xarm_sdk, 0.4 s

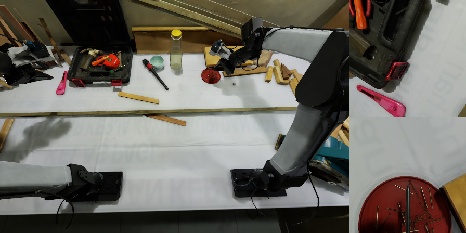R 505 -210 66, 28 48 -83, 91 -41 7, 3. L 369 459 204, 45 -13 -88, -84 -38 -38, 35. Camera 63 10 539, 36 -1 -93, -2 -100 0
right.set_servo_cartesian([505.1, -209.9, 66.4, 175.0, -33.8, 68.7])
right.set_gripper_position(25)
left.set_servo_cartesian([368.6, 458.8, 203.7, -156.8, -16.4, -72.5])
left.set_gripper_position(317)

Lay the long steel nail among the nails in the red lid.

right.set_servo_cartesian([501.2, -216.6, 44.6, 173.5, -33.9, 69.4])
right.set_gripper_position(0)
left.set_servo_cartesian([368.6, 458.7, 203.8, -156.8, -16.4, -72.5])
left.set_gripper_position(323)
